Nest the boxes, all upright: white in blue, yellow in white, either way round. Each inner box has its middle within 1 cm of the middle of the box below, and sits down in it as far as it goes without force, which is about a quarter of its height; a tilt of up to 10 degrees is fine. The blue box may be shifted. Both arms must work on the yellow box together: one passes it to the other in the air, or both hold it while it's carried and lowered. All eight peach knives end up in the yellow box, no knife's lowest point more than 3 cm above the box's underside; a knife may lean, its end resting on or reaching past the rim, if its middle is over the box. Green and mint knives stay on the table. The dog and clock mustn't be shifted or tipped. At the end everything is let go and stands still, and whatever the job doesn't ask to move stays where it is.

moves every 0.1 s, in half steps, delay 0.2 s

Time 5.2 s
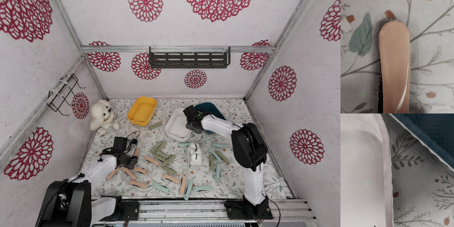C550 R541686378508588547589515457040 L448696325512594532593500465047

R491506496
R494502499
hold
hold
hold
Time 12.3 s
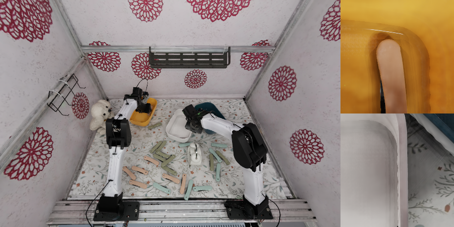C550 R539685375506591541591512460006 L464692417531585542594479473032

R487356513511492505495 L471340440524504504500
R486348523517484508495 L471364413519506505500
R504368534516472510495 L475416373510508509500
R523390541514464510495 L478452353504508509500
R562426550511458507495 L478474336502510511500
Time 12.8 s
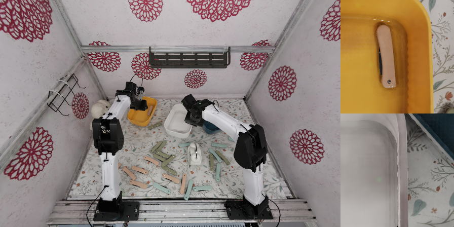C550 R536666375504592540594511466006 L460671405530584545594481472032

R585450557509454504495 L476474336501510513500
R593464557509448504495 L471472339505512514500
R591468557511444505495 L468472342507514514500
R585470555511440507495 L456486341505518515500
R581472556513438507495 L446498341502522517500
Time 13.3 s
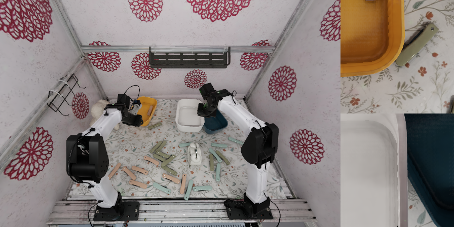C550 R553660383492593536598513488006 L456668370529588538593484467032

R579482564513442507495 L431514340498524518500
R583502565511444507495 L426524336494526517500
R579514572513452505495 L426530336492528517500
R574514575517460506495 L430530335492534515500
R557522569518470504495 L434530338493532513500
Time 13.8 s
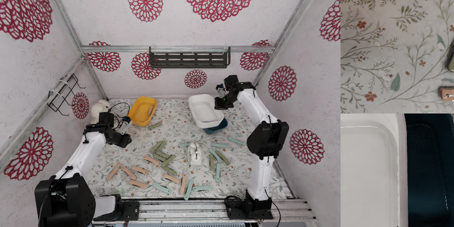C550 R575657394478591535597516518006 L443668340523590537591493460032

R541528561516478504495 L435530343493530513500
R523538541509484504495 L443530359494522509500
R510544529505488505495 L454528376494514507500
R501536521505492505495 L475524408494510501500
R499530520505496505495 L491518434496510499500
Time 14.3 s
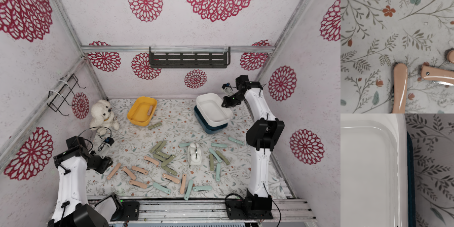C550 R588663404473589536594515531006 L425672315516593533590500456032

R497522520505498505495 L509512461497512495500
R499510522507500504495 L520512476499512496500
R499508522507502504495 L525510483499508494500
R499508522507502504495 L524510485499506494500
R499508520507502506495 L524508487499504494500
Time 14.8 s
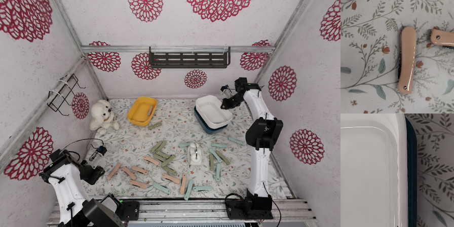C550 R588667404471590533592517535006 L417674304513594532590503456032

R499508520507502506495 L522508487499504494500
R500508516505502505495 L519506488499502494500
R501506513 L512504495
R501504506 L507502498
hold
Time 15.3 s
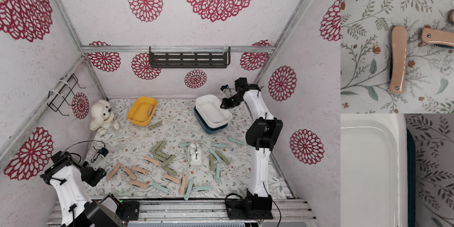C550 R588667406470589536592517536006 L420675302516594531589501454032

hold
hold
hold
R500498502 L483524519506500508514
R501498504502498500495 L468546538513500515514
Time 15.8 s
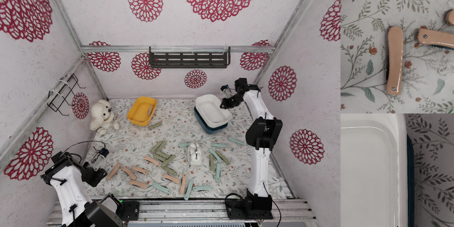C550 R588668406469588536592518535006 L421675302517594531589500454032

R501502504504498499495 L477576538510500511508
R503502505506498499495 L485590536506500508500
R503506505506498499495 L496582526501500502500
R503494505508498500495 L500570518500500502500
R502486507511498498495 L492542517501498502500
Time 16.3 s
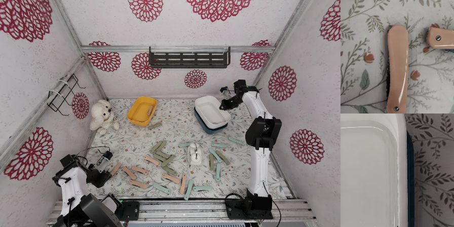C550 R588671406469588535592519535006 L420686304516593532588501452045

R501488504511498498495 L491528512
R501488502509498496495 L487512511503496505500
R500496500507498496495 L489506510
R502498500506498493495 L492502508
R504498499504498493495 L492502506
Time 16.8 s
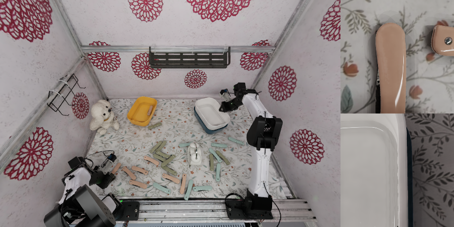C550 R588676406467588535592521534006 L422696304518593531587499451045

R504498499502498492495 L495504505
R504498499502498492495 L495504503
R504498499502498492495 L495502503
R506498499502498492495
R506498499502498492495
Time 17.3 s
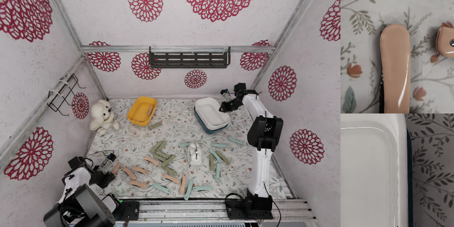C550 R588676406466587536591522534006 L422696305518593531588499452045

R504498499502498492495
R504498499502498492495
R504498499502498492495
R504498499501498494495
R504498499501498494495
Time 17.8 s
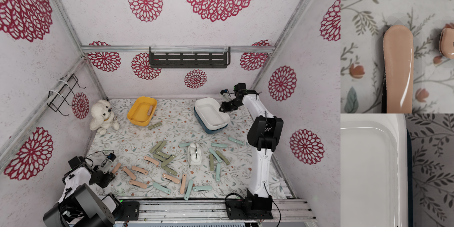C550 R588676406466587536591522534006 L421696305517593531588500453045

R502498499501498494495
R504498499501498494495
R504498499501498494495
R504498499
R504500499
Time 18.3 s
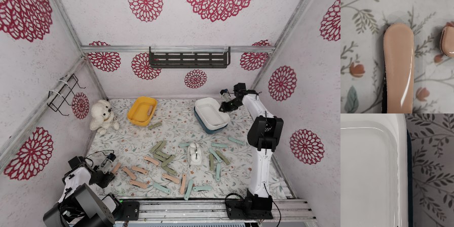C550 R588676406467587536592520535006 L421696305517594531588500453045

R506500499
R504502499
R504502499
hold
R502500490496500501530 L500500502500500500460
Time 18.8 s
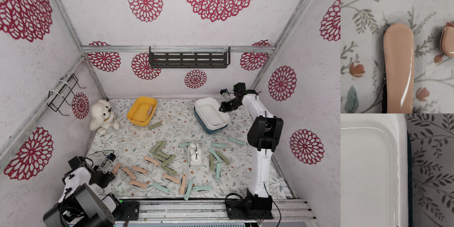C550 R588675406468587537592519536006 L421696305517594531588500453045

R502500482492498500530 L500500502500500500460
R503480470491500504521 L502500499499500498476
R496454464491502512500 L503500495497498497481
R502406476505506514500 L510494492493496494481
R509360488519508515500 L515488487492494492481
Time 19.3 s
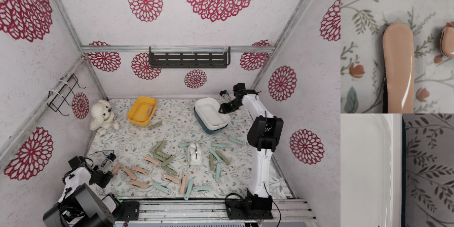C550 R590677404473590534592513538034 L421696305517594531588500452020

R501324480534510512500 L513466497492490492490
R489312467542512512500 L508442510493486494490
R461328423542510512500 L500414543503480505490
R442348400542510512500 L496398567508476508490
R428376398540506514500 L513408592512474509490
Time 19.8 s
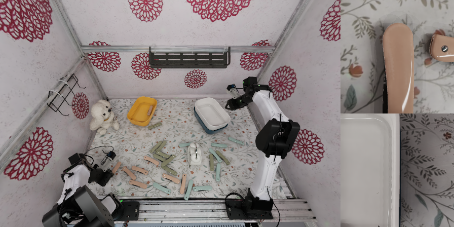C550 R594655396477587544593506537034 L422691307518594529589497455020

R422386413539504516500 L526420607515474508490
R436414448533502518500 L550446619513476505490
R452440468522504520500 L559462631513476505490
R466464494514504520500 L564468643515476506490
R472482506505504522500 L563466649519476509490
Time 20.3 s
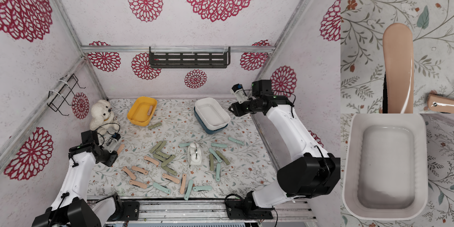C550 R585634374480576562592494538034 L430676326512593536590505457020

R475486510503504521500 L562462655521478507490
R475484510503502521500 L561460657523480508490
R477484509503502521500 L551466658521482505490
R475484508503502521500 L541472656519484505490
R475486508503500521500 L516480656517486506490
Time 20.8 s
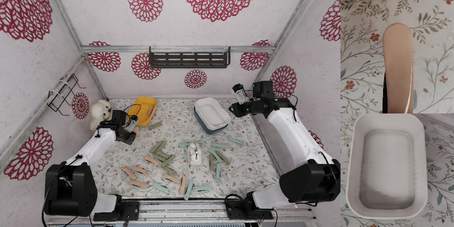C550 R584633372480574564593493537034 L447672353507591540591511460020

R478488505502500517500 L501488652515486506490
R485492505501500513500 L487494649513488505490
R491496502501500506500 L480500645509488506490
R496498501 L478502645509488506490
L474504644507488506490
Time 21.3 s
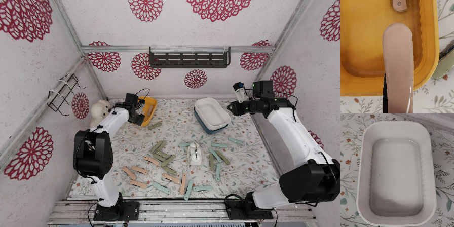C550 R582631373475572565593500536034 L453672383503589546592515465020

L470512635509490504490
L469518628510490502490
L469542602505492503490
L472560584503494503490
L472580549497494503490
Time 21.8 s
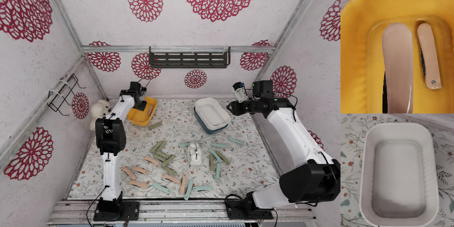C550 R581631374474571565593501536034 L452674413501585553593518469021

L472588530493496504490
L472576522493496504490
L474556525
L477532519
L478518515
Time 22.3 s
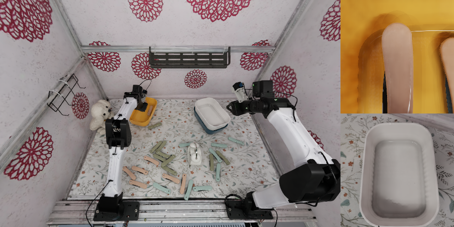C550 R581631374474571565593501536034 L450690422499587549594517470021

L482506516505498503490
L482504516505498503490
L482502516505498503490
L482502516505498503490
L482502514
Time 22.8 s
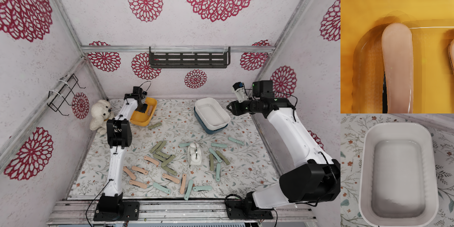C550 R581631374474571565593501536034 L449693422499588548594517471020

L481504512
L483504510
L487502509
L496498507
L501496504
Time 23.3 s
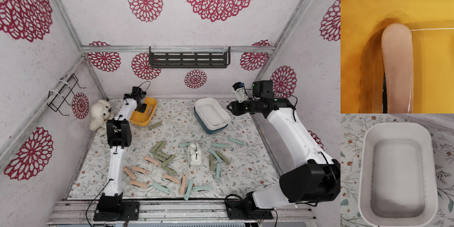C550 R581631374475571565593500536034 L447694423498587549594518472020

L505496503
L504498501
L504498499
hold
hold
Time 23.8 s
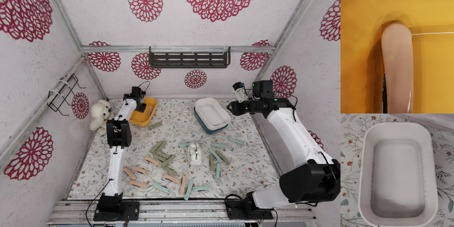C550 R581631374475571565593500536034 L446694424497586550594519472020

L502488492498500500514
L501478488498500500512
L501448480500498498510
L501416471502498499500
L503372464509494496500
L504332466520488494500
L504338439518480492500
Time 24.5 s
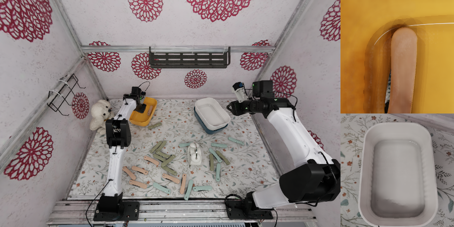C550 R581631374475571565593500536034 L446692422497587548594519472032

L508366414513474489500
L516418372501468486500
L519456350495462485500
L519476334494458484500
L516476331495456485500
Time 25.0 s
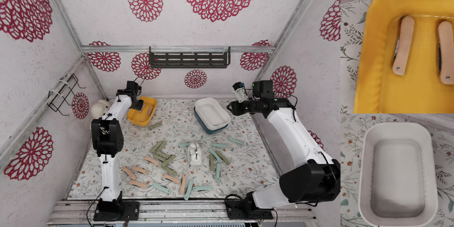C550 R581631374475571565593500536034 L446670409495585553597517482032

L513472333497450485500
L509470334499446485500
L506480331497440485500
L502494321494434484500
L494510318491426486500
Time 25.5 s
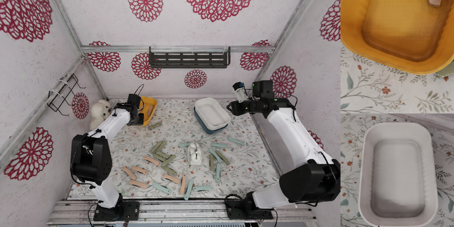C550 R581631374475571565593500536034 L451668371490589544599508507032

L487520312489420485500
L482528309489414487500
L478530308488410491500
L479530312489412493500
L479532314491416496500
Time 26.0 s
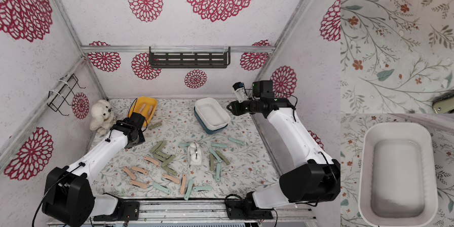C550 R581631374475571565593500536034 L454669338483592535590499544032

L478530334494430501500
L478526353495444505500
L475520391494458507500
L470516419494470509500
L467510447496478509500
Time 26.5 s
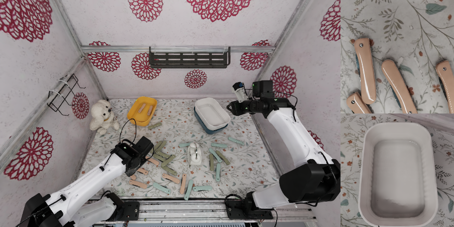C550 R581631374475571565593500536034 L457673312480594527571495571032

L466508461495484511500
L468506470495490511500
L467506474493492511500
L469506474493494513500
L469506474493494513500
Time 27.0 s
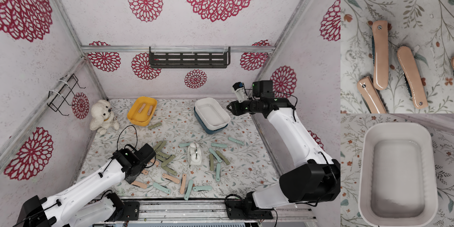C550 R581631374475571565593500536034 L458675305478594525562494578032

L472504479493496511500
L481502485496498507500
L490500491
L495500497
hold
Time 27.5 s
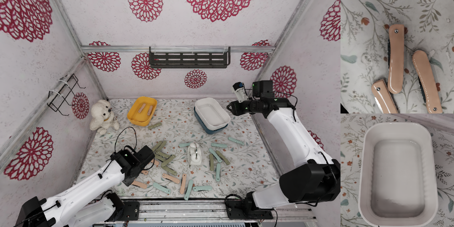C550 R581631374475571565593500536034 L454675302473594522561499579032

hold
hold
L500518535507512496509
L498538569514524491509
L471562579514518493506
L454572581511512496500
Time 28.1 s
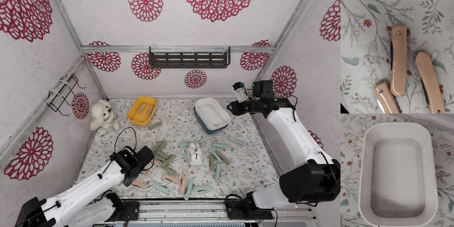C550 R581631374475571565593500536034 L453677303473594522561500579037

L454570563507506498500
L464566549504504499500
L485550536505508497500
L500538527505508497500
L508522525505508495500
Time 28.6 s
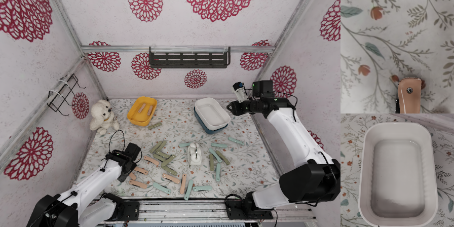C550 R581631374475571565593500536034 L441691309471594520558501581040

L510516519505506495500
L507510514503506497500
L507506512503504497500
L507502512503504497500
L507502512
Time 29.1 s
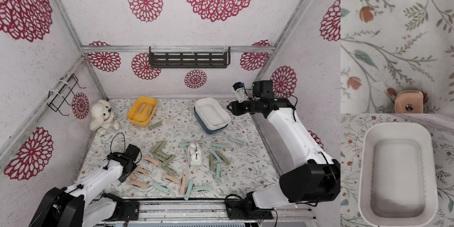C550 R581631374475571565593500536034 L440696311471593520561502579040

L505502512
L505502512
L506502510
L504502507
L503500503
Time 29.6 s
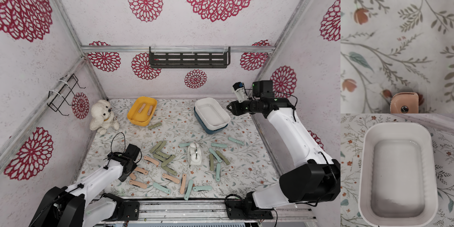C550 R581631374475571565593500536034 L441696311471593521561501579040

L504500501
hold
hold
hold
L500500500500500500460
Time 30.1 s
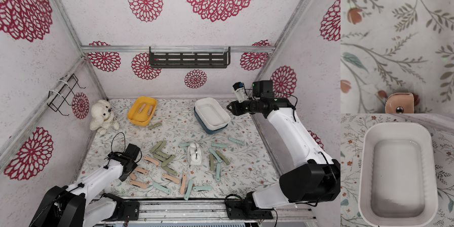C550 R581631374475571565593500536034 L441696312472594522562500578040

L500500500500500500460
L500500500500500500480
L500500500500500500480
L500500500500500500480
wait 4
L499478494492506500490
L499458487484514500490
L510424519491524496490
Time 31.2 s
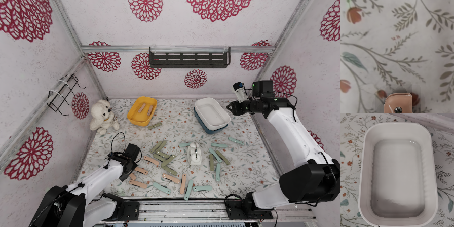C550 R581631374475571565593500536034 L441696312473594522562500578021

L520400552500532492490
L530398587507546487490
L536408607508556485490
L540436625505568487490
L544456636505576489490
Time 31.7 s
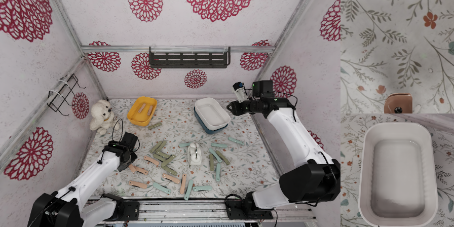C550 R581631374475571565593500536034 L444681322481595526574496568021

L547464649511580488490
L550462662517580488490
L546460667524576487490
L544462669526572488490
L539472664525564490490
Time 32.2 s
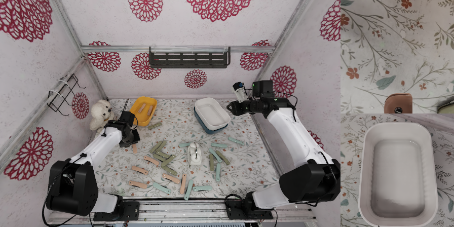C550 R581631374475571565593500536034 L450674348500595531594490533021

L534478660523558491490
L531488653520552493490
L528492651520548493490
L523498643518542494490
L520500639516540494490
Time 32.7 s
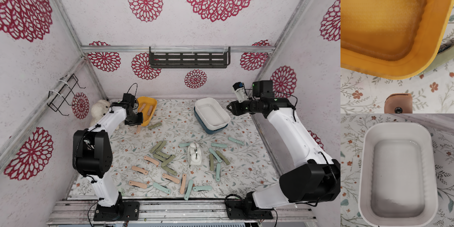C550 R581631374475571565593500536034 L455673376515592537599484501021

L517508625514534495490
L516516613511530496490
L515538574502522499490
L516556543494518499490
L516572502484514498490
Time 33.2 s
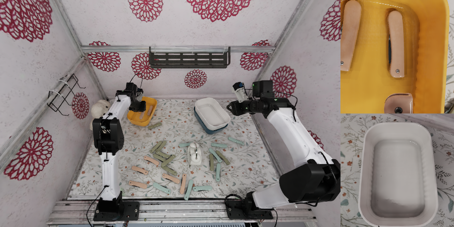C550 R581631374475571565593500536034 L458676407525587542596483478021

L518578486480510497490
L517568479482508498490
L514554485486506497490
L513538491492506498490
L514530495495506497490
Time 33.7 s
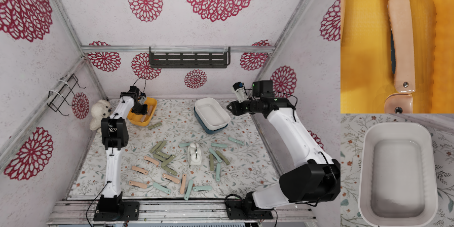C550 R581631374475571565593500536034 L458689408526591531595482475021

L515520497497506497490
L515518499497506497490
L515514499499504496490
L514508503501504496490
L515502506503504497490
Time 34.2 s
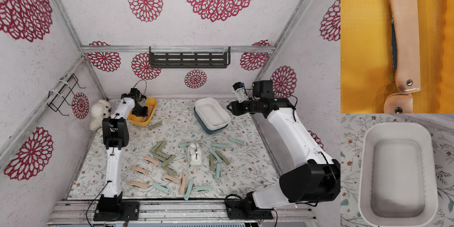C550 R581631374475571565593500536034 L458693406525593527595481475021

L513502505503504497490
L513502505503504497490
L509504506
L505504505
L501504502
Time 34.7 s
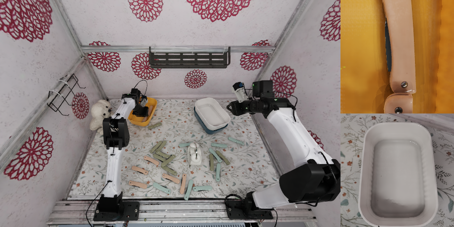C550 R581631374475571565593500536034 L460693406527592527595480474021

L500504502
L498504500
L498504500
L498504500
L498504500
L498504500
hold
L498504500
L499504498
L499504498
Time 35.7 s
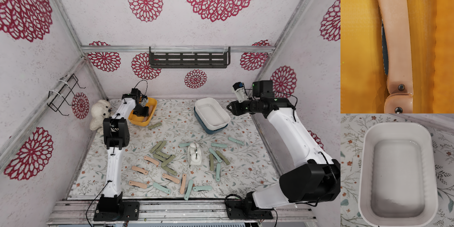C550 R581631374475571565593500536034 L460693407528592528594480473021

L497490497500500500514
L497478497502500499511
L494442499509500498510
L491406502517502498500
L489368495525510500500
L489330487534518502500
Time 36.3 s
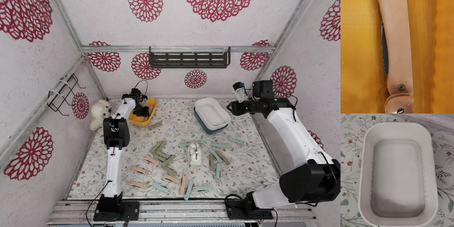C550 R581631374475571565593500536034 L460693407528592528594480473032

L485326451535532506500
L481346415530542511500
L479390372519554515500
L481426347512562517500
L480448333510568519500
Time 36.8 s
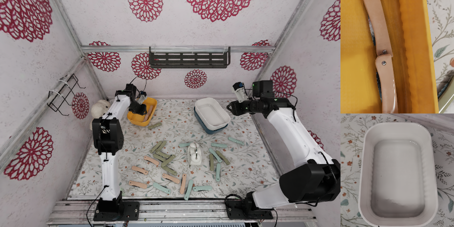C550 R581631374475571565593500536034 L458675397529590532589487457032

L481454329510574517500
L483458340513580515500
L485464348513584513500
L487478357512590511500
L488490359508594508500
